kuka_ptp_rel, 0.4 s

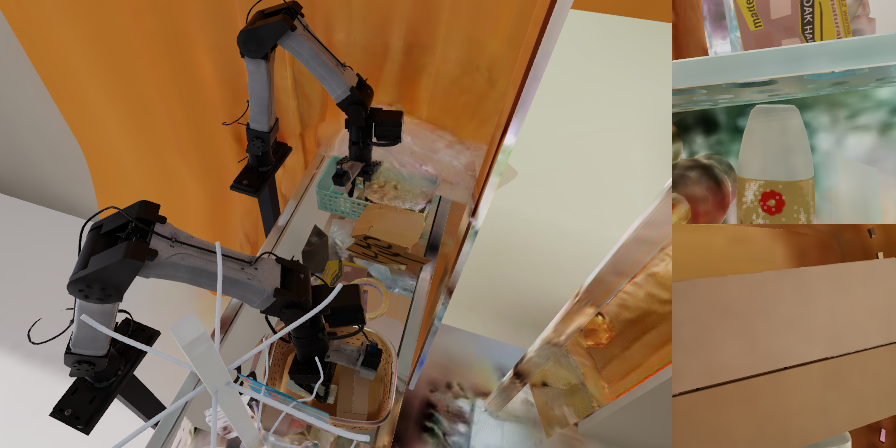R joints 25 116 80 -44 24 10, 402 -198 43, 32 -30 -90, 15 -92 36, 32. L joints 9 96 51 -40 23 105, 294 289 33, 16 -36 -92, -97 11 -21, 45. Camera 519 -435 820, -24 60 -77, 93 37 0

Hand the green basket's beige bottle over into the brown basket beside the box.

R: PTP_REL {A1 -0.94, A2 0.20, A3 -2.11, A4 2.95, A5 -0.46, A6 -1.37}
R: GRIP(20.1)
L: PTP_REL {A1 0.00, A2 1.12, A3 0.14, A4 1.01, A5 0.00, A6 0.00}
L: GRIP(44.6)
